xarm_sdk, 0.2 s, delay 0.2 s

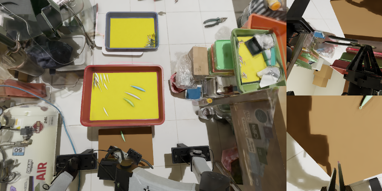R 15 12 250, -13 -2 -99, 84 -54 -9, 21. L -128 9 367, 60 -42 -68, 31 91 -29, 91. Camera 218 -35 912, 17 -4 -98, -5 -100 3
right.set_servo_cartesian([15.1, 11.8, 249.9, -174.7, 5.1, 57.6])
right.set_gripper_position(198)
left.set_servo_cartesian([-128.5, 8.9, 367.5, -157.1, 42.2, 176.8])
left.set_gripper_position(840)

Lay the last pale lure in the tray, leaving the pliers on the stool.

right.set_servo_cartesian([2.0, -1.6, 250.5, -173.1, 16.3, 38.0])
right.set_gripper_position(140)
left.set_servo_cartesian([-128.6, 8.9, 367.4, -157.0, 42.2, 176.9])
left.set_gripper_position(848)
